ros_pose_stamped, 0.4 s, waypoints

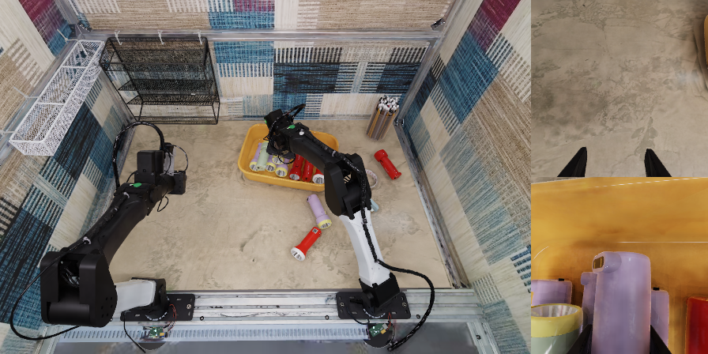R 534 -61 56, 52 2 -85, -20 -97 -15, 40. L 356 277 140, 70 -6 -71, -9 -100 0, 47. Camera -158 -4 892, 56 0 -83, -1 -100 -1
right_pose: {position: {x: 0.5336, y: -0.0607, z: 0.0561}, orientation: {x: -0.956, y: 0.117, z: -0.266, w: 0.045}}
right_gripper: {position: 0.0395}
left_pose: {position: {x: 0.3557, y: 0.2770, z: 0.1405}, orientation: {x: 0.925, y: -0.041, z: 0.378, w: 0.018}}
left_gripper: {position: 0.0469}

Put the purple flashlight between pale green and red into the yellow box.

right_pose: {position: {x: 0.5357, y: -0.0625, z: 0.0501}, orientation: {x: -0.953, y: 0.128, z: -0.273, w: 0.037}}
right_gripper: {position: 0.0545}
left_pose: {position: {x: 0.3557, y: 0.2769, z: 0.1407}, orientation: {x: 0.925, y: -0.041, z: 0.377, w: 0.018}}
left_gripper: {position: 0.0461}
